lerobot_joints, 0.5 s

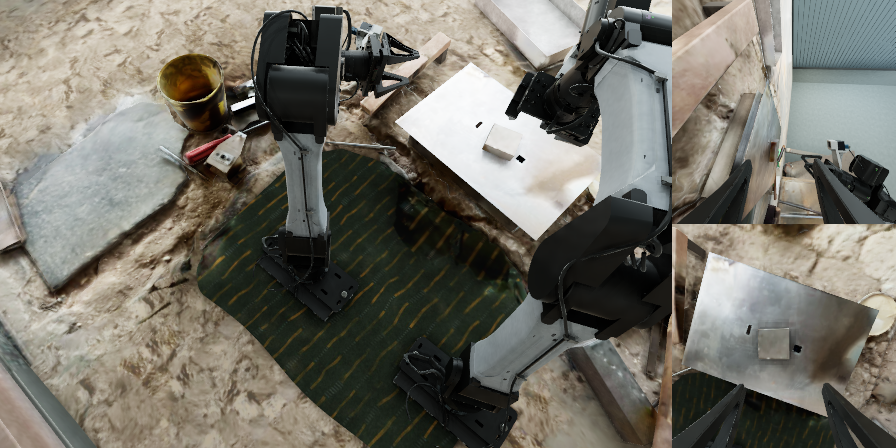R joints 23 109 109 -69 1 11, 402 -2 185, 32 12 -94, 20 -98 -6, 79. L joints 35 109 58 13 77 -54, 416 264 129, 71 -69 -14, 12 -9 99, 64. Camera -118 0 688, 29 25 -92, 65 -76 0
{"right_j1.pos": 22.9, "right_j2.pos": 108.9, "right_j3.pos": 108.7, "right_j4.pos": -69.4, "right_j5.pos": 1.1, "right_j6.pos": 11.4, "right_grip.pos": 84, "left_j1.pos": 35.3, "left_j2.pos": 108.7, "left_j3.pos": 57.5, "left_j4.pos": 12.9, "left_j5.pos": 77.0, "left_j6.pos": -53.8, "left_grip.pos": 67}

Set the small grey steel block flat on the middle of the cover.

{"right_j1.pos": 22.8, "right_j2.pos": 109.9, "right_j3.pos": 108.5, "right_j4.pos": -68.9, "right_j5.pos": 1.0, "right_j6.pos": 11.1, "right_grip.pos": 84, "left_j1.pos": 35.3, "left_j2.pos": 108.7, "left_j3.pos": 57.5, "left_j4.pos": 12.9, "left_j5.pos": 77.0, "left_j6.pos": -53.8, "left_grip.pos": 68}
